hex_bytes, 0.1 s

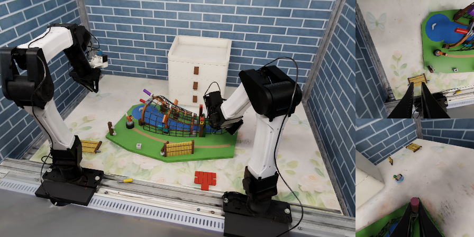R 242 629 795, 57 50 65, 63 23 -74, 12. L -324 495 819, 12 97 23, 89 -1 -45, 15. Camera 704, 0 62 79, 100 0 0

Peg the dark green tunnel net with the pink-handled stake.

7D37FA80B800800800FFF800800800800800800D5B
